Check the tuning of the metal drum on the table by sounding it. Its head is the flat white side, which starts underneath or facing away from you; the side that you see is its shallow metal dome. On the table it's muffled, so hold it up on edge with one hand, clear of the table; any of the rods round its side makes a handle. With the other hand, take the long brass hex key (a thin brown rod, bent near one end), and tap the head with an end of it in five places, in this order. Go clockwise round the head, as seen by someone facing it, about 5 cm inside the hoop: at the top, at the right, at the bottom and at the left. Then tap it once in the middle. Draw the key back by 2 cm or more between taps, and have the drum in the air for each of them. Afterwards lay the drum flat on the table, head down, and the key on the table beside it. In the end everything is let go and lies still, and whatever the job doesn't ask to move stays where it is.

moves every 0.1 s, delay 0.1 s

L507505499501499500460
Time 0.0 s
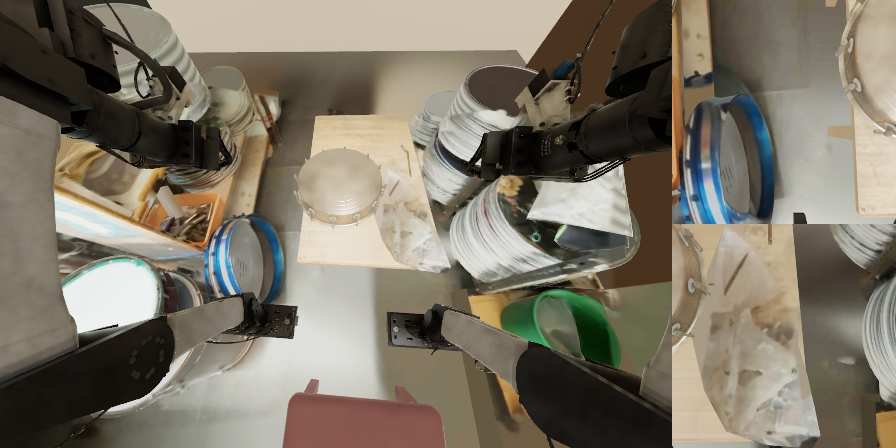C564 R571571313502587549600501494092 L434570321501586551600501495093

L514510498503499500460
L531520495507497501464
L544525491511494501482
L551532487513490500491
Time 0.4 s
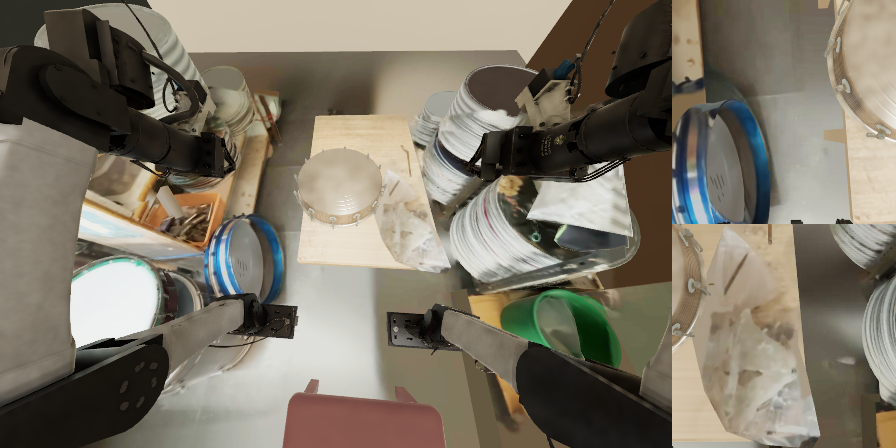C564 R571571313502587549600501494092 L442576321503584553600502491041

L548535488513486500500
L545538490513483500500
L542538493514480500500
L540537495516479500500
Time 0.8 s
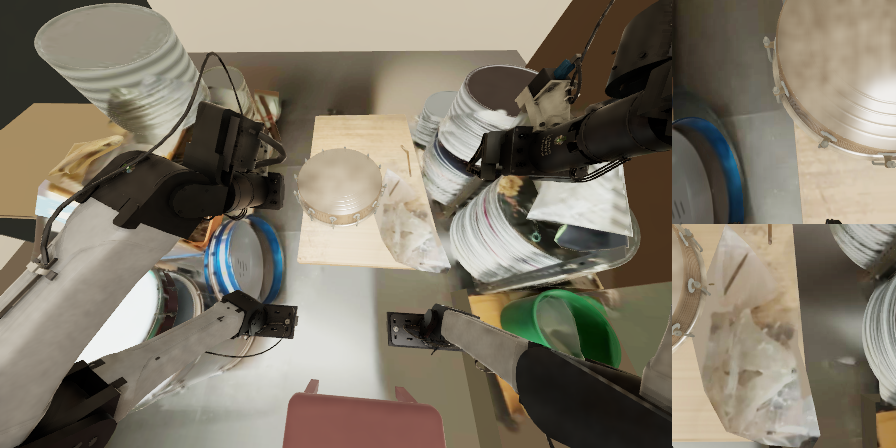C564 R571571313502587549600501494092 L464590317503578563599504491037

L540535497518479499500
L541537499518480499500
L542536499519481499500
L543536500520482498500
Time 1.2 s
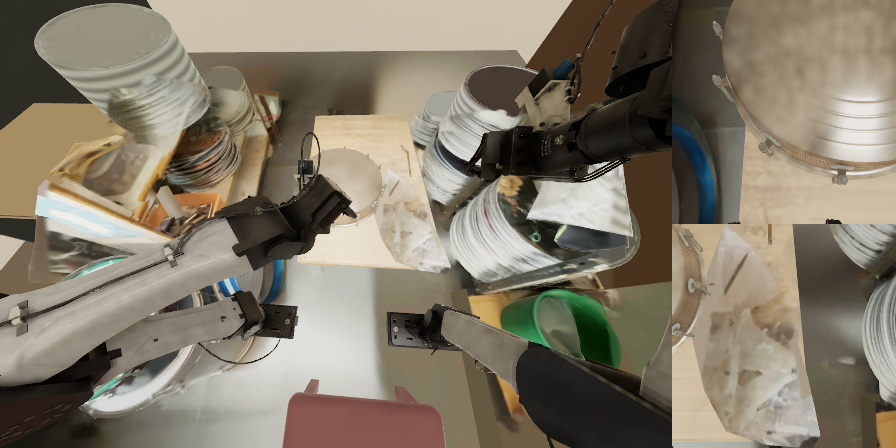C564 R571571313502587549600501494092 L481604314496570571600506499037

L544536501521484498500
L543536502520485497500
L544534503520487496500
L545526508520489494500
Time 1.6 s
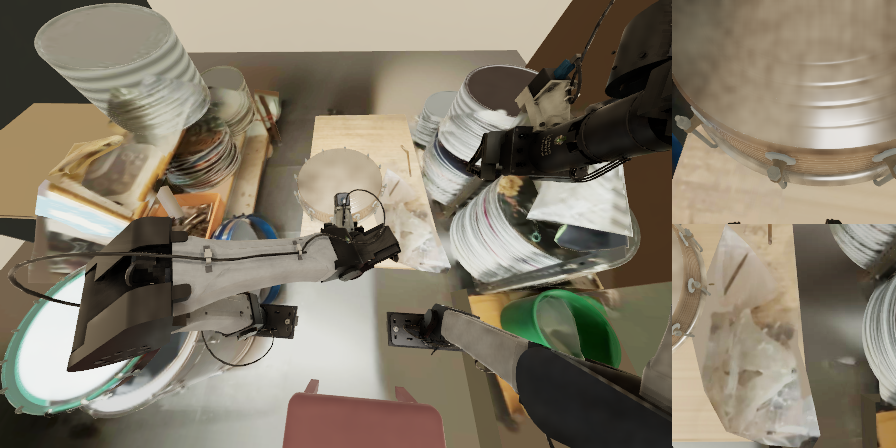C564 R571571313502587549600501494092 L498624312483559579599512513037

L545521510520491492500
L536518512517493492500
L529517513514495493500
L519509512511496495500
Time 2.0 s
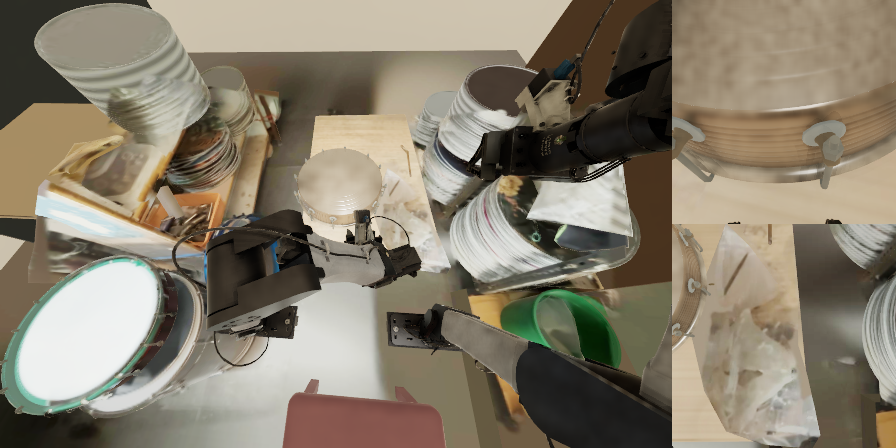C564 R571571313502587549600501494092 L510637314478548585597508521037

L512503511509498497500
L509496508507499497500
L507493507506499498500
L505493505505499499500
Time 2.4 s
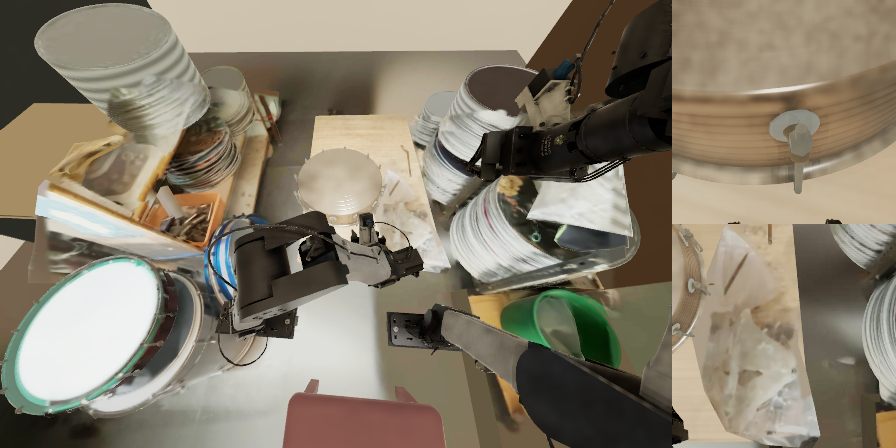C564 R571571313502587549600501494092 L513640316478545587597504523037

L505494505504499499500
L505494505504499499500
L505494504504499499500
L506494504504500499500
L506494504504499499500
L505494504504499499500
L505494505504499499500
L505494505504499499500
L505494504504499499500
L505494504504500499500
L505494504504499499500
L504494504504499500500
L504494504504499500500
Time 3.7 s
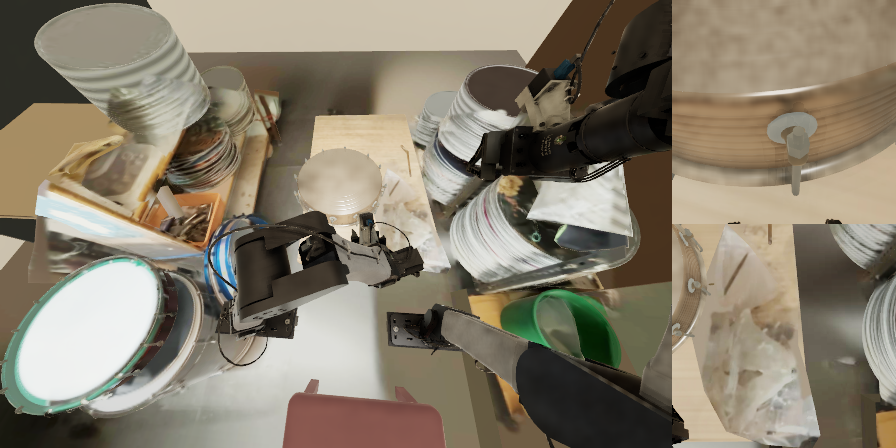C564 R571571313502587549600501494092 L513640316478545587597503523037

L505494504504499499500
L505494505504499499500
L505494505504499499500
L505494504504499500500
L504494504504500500500
L505494504504499499500
L504494504504499500500
L504494504504499500500
L505494504504499499500
L505496509504499499500
L504497513504499499500
L502501522504500500500
L498504528503500502500
L492508526501500507500
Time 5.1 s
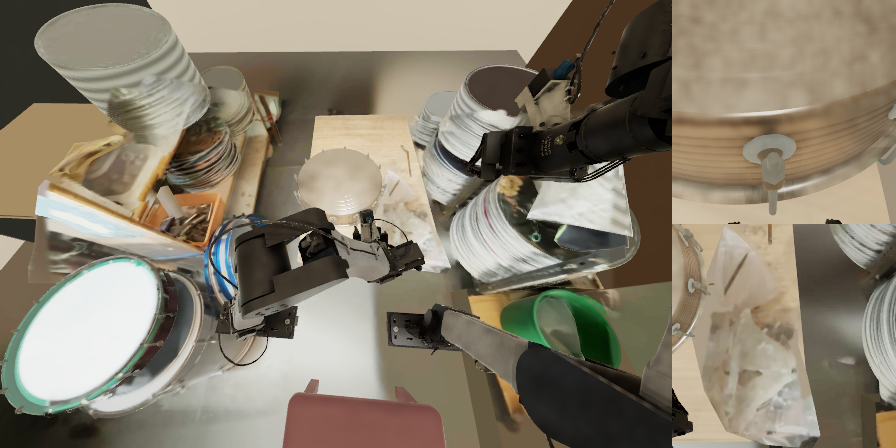C564 R571571313502587549600501494092 L515640320481543588597495524037

L489512520499501510500
L492510513499502509500
L494508508499501507500
L492507508499500506491
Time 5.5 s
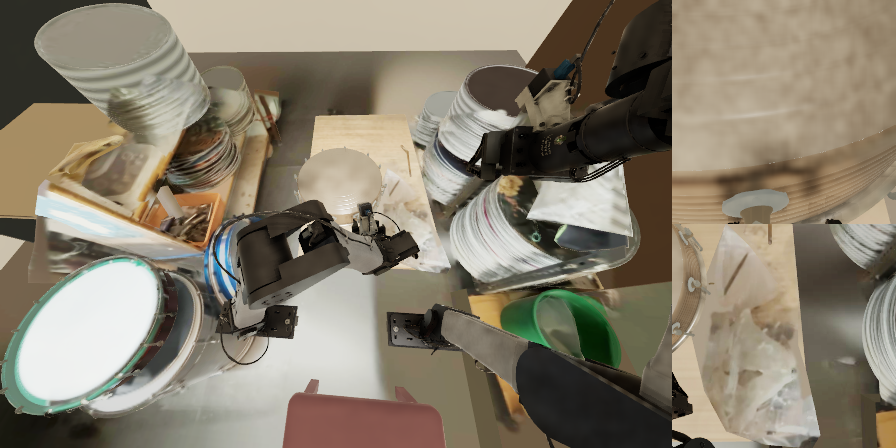C564 R571571313502587549600501494092 L515641325481542589597497523037

L492506508499499504491
L492505507500498504500
L493504506500498503500
L493504507500498503500
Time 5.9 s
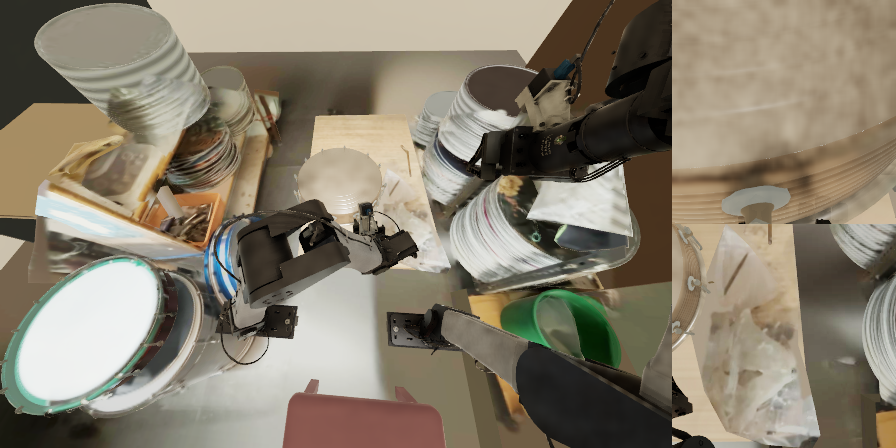C564 R571571313502587549600501494092 L514642326481543588598500521028

L493504507500498503500
L493504506500498503472
L493503507500498502472
L496503506500498502491
L496503505500499502494
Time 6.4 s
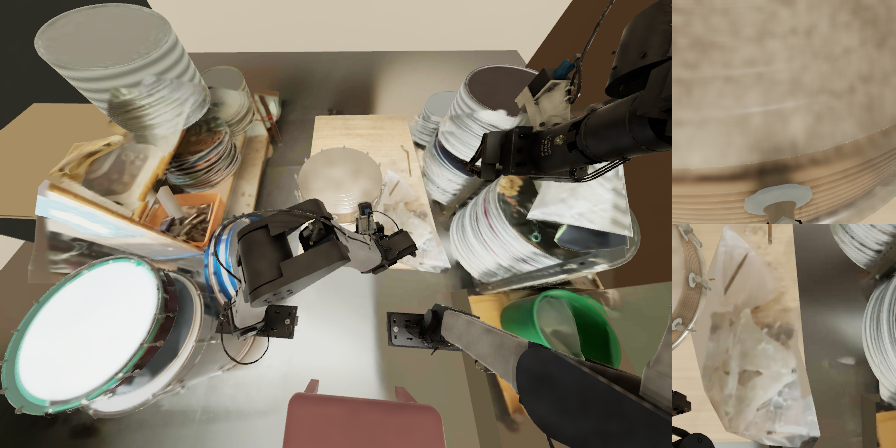C564 R571571313502587549600501494092 L513642326480542588598500522007

L497503505500499502494
L496503505500499502494
L496503505
L496503505
L496503505
L496503505
L497503505
L497503504
L496503505
L496503505
L496503504
L497503504
R500500500500500500460 L497487507503498500494
R500500500500500500460 L497472510505497499494
R500503505501500500465 L497448512504497495494
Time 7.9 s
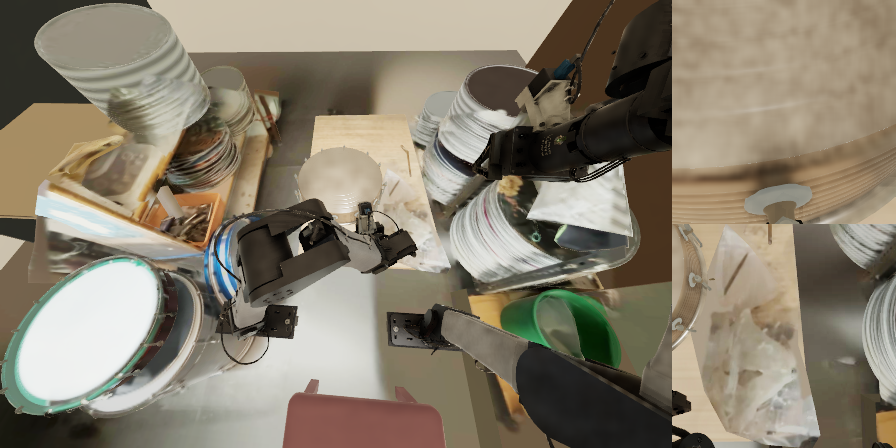C564 R571571313502587549600501494062 L513642326480542588598500522007

R499507510501500500482 L497423514503497491494
R498517522502500500492 L500406514498500486494
R496525531503500500500 L505397514496502482494
R495532536502501500500 L508394512496503478494
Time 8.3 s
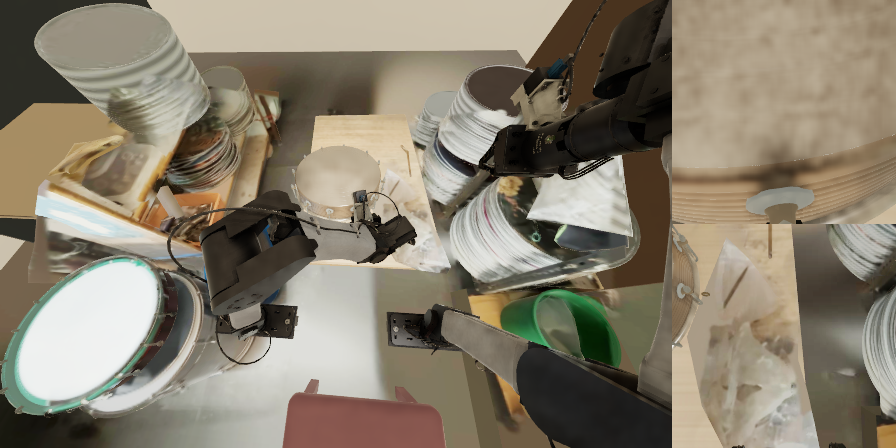C564 R571573319502585553600501495036 L510633327481555581597501523007

R495535537502501500500 L510393510496504475494
R496536537502502500500 L511392508496505470494
R496536536501502500500 L513389506496506467494
R496537536501502500500 L515388506496507463494
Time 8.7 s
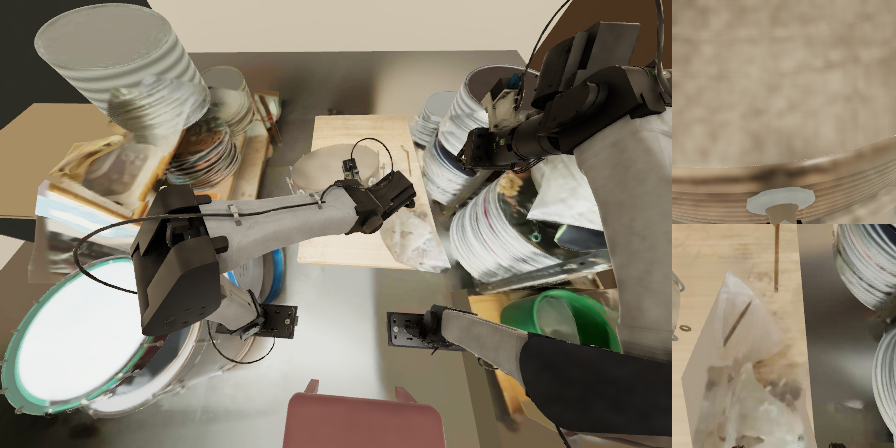C564 R570583333502581558600501496035 L507615328491573567597492523007

R496537536502502500500 L517386505496508459494
R496539535502502500500 L518386504497507455494
R496539535501501500500 L519387500498508453494
R496540534501501500500 L520390496500508451494
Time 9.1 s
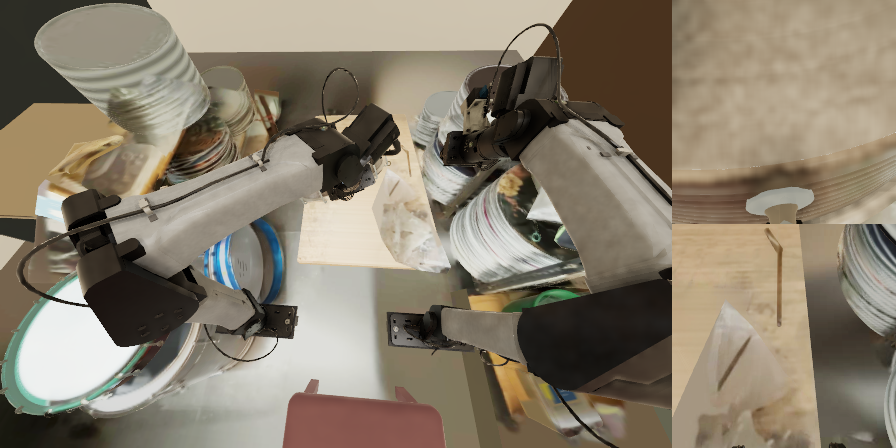C564 R569594347502578563600501496035 L505598330510584554592472527007

R496541534501501500500 L519392493501508450494
R495542532501501500500 L518394490502507449494
R496542531501502500500 L518395486503507448494
R496541527 L517395485499504451494
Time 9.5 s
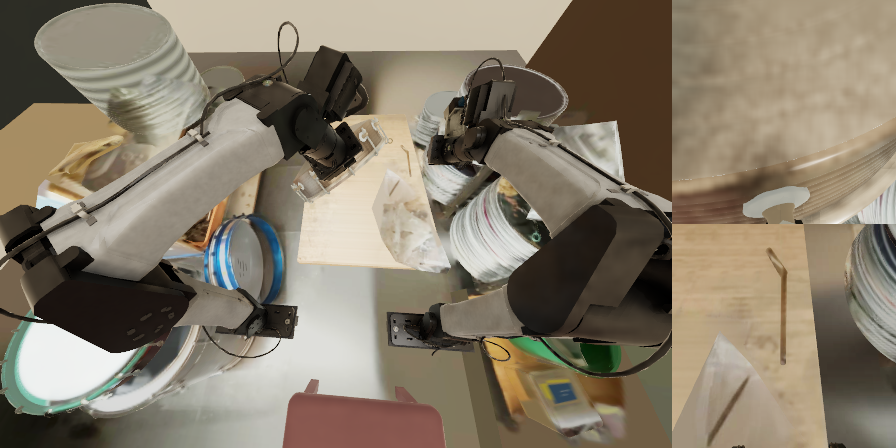C564 R568604358502575566600501496035 L504587333532582547580450533007

R496540524500501500500 L515395483494502454494
R497537521 L512392486493501458493
R497536517500501499500 L511392493495500462493
R497534513 L508400500501500470493
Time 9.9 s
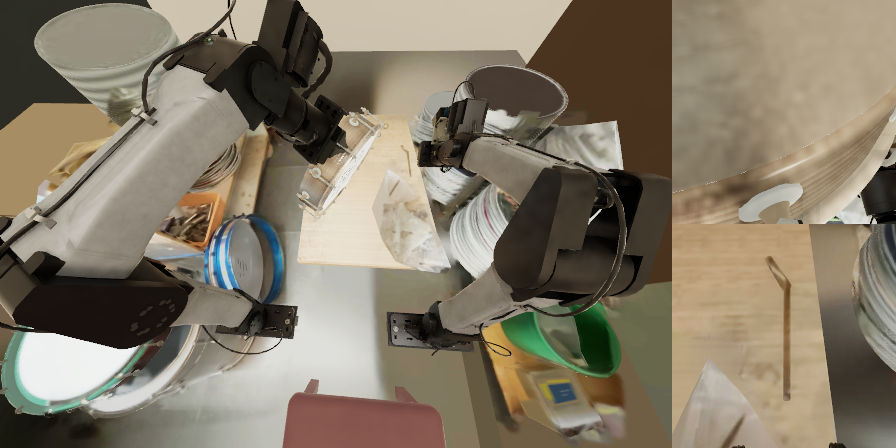C564 R567616368502573568600501496035 L502575334552576538557435551007

R497533510 L505405501506501476493
R498526506 L504416502512503481493
R498520503 L503419502518504484493
R498512500 L505419496521505484493
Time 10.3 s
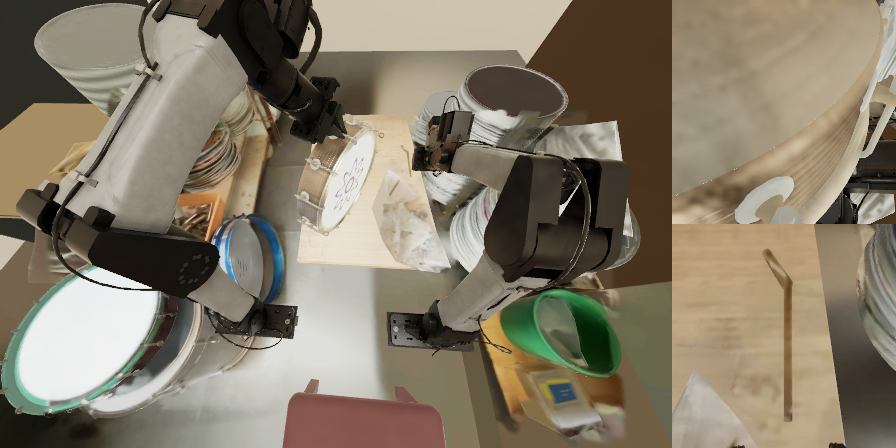C564 R567625372503573568600501495035 L501570337557578527545444570007

R498508500 L507420491522506484493
R497507499 L509424486521507484493
R497507499 L509427484520508484493
R497507499 L509428484520508485493
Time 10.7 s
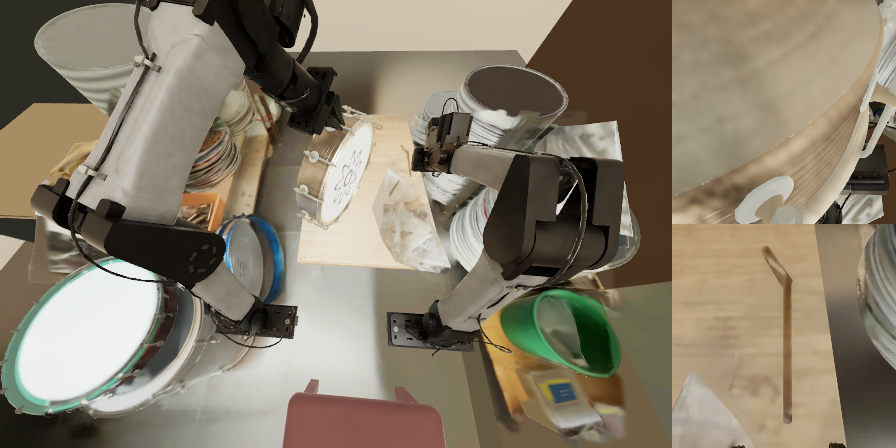C564 R567626373503573568600501495035 L501567340557577529543442569007

R498507499 L509428484520508484493
R498507499 L509428485520508484493
R498506500 L510428485521508484493
R499506500 L510428485521508484493
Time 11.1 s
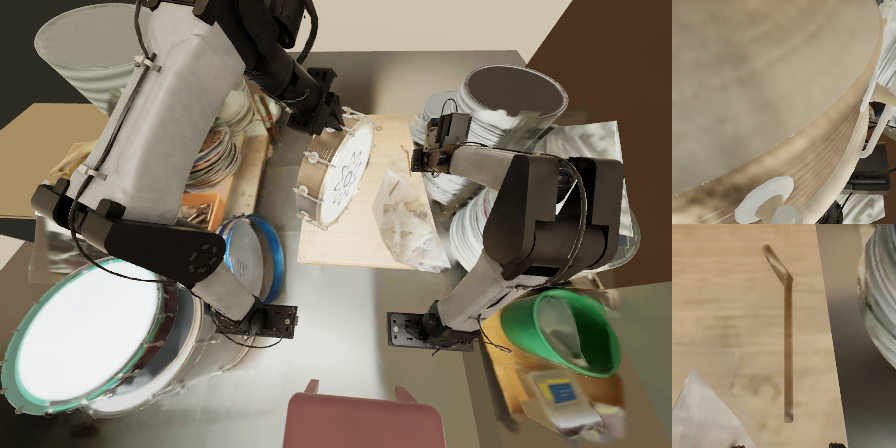C564 R567627372503573568600500495035 L500568340556577529543443570007

R498505500 L510428485520508484493
R499505500 L509428485520508484493
R499505500 L510428485521508484493
R499504500 L510428485521508484493
R499505500 L510428485520508484493
R499505500 L509428485520508484493
R499505500 L510428485521508484493
R499504500 L510428485521508484493
R499504500 L510428485520508484493
R499504500 L509428485520508484493
R498503500 L510428485521508484493
R498503500 L510428485521508484493
R498503500 L509428485520508484493
R499503500 L509428485520508484493
R499503500 L510428485521508484493
R500503499 L510427485521508484493
L510428485520508484493
